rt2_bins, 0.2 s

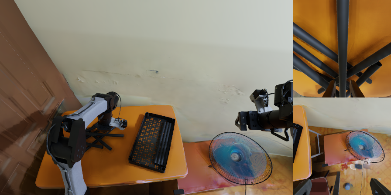R 283 -353 310, 49 -1 -87, 0 -100 1, 92. L 346 292 81, -2 22 -97, -99 -12 -1, 23. Camera -85 34 819, 68 4 -73, 6 -100 0

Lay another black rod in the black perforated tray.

0 128 128 128 128 128 128 0 127 130 119 127 127 127 151
